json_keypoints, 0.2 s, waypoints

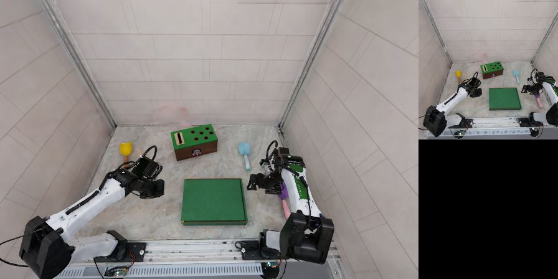R 212 -290 142, 5 34 -94, 4 94 34, 93. L 213 144 119, 18 -32 -93, -1 94 -33, 0. Camera -122 -58 893, 64 -2 -77, -2 -100 1
{"right": {"points": [206.0, -330.2, 255.2, 209.8, -342.6, 123.2, 214.7, -236.6, 161.6]}, "left": {"points": [190.9, 182.8, 230.4, 213.0, 153.5, 115.8, 213.2, 134.6, 122.4]}}

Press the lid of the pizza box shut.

{"right": {"points": [200.4, -330.3, 258.4, 198.7, -342.5, 126.4, 201.3, -236.5, 164.7]}, "left": {"points": [187.1, 182.6, 230.3, 207.3, 152.8, 115.4, 207.1, 133.9, 122.0]}}
